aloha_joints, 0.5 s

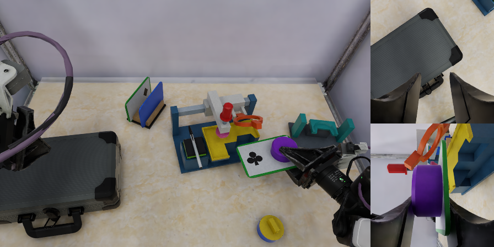R joints -18 85 16 62 -48 79, 338 -261 160, 86 49 -9, -4 -12 -99, 34. L joints 1 63 83 -63 20 18, 269 267 321, 69 -32 -64, -43 -90 -1, 38. Camera 8 5 719, 61 -2 -79, -1 -100 2
[0.026, 1.095, 1.454, -1.093, 0.350, 0.313, 0.44, -0.321, 1.484, 0.287, 1.083, -0.835, 1.385, 0.39]

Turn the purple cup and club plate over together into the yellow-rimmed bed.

[0.026, 1.095, 1.454, -1.093, 0.350, 0.313, 0.44, -0.302, 1.568, 0.295, 1.140, -0.835, 1.444, 0.00]
